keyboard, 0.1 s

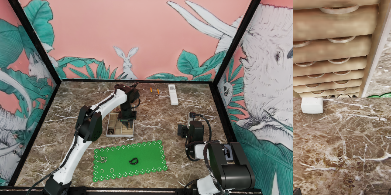R 257 827 464, 11 55 83, 99 -8 -8, 91. L -87 848 465, 10 94 -33, 99 -11 0, 18. Camera 884, 1 78 63, 100 -2 0

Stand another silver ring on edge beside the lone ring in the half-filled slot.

L> f1 x4
